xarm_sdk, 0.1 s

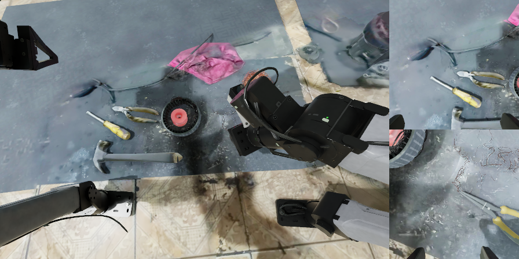R 194 -97 119, 29 19 -94, 47 -88 -3, 53. L 275 351 305, 47 -1 -88, 1 -100 2, 92. Camera 41 2 569, 34 6 -94, 5 -100 -4
right.set_servo_cartesian([193.7, -97.0, 118.8, -177.9, -20.5, 27.6])
right.set_gripper_position(490)
left.set_servo_cartesian([275.2, 351.1, 305.4, 178.9, -28.3, 1.0])
left.set_gripper_position(849)

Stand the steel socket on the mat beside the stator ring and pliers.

right.set_servo_cartesian([216.1, -187.0, 125.7, -178.8, -21.9, 4.9])
right.set_gripper_position(515)
left.set_servo_cartesian([275.1, 351.0, 305.7, 178.9, -28.4, 0.9])
left.set_gripper_position(850)
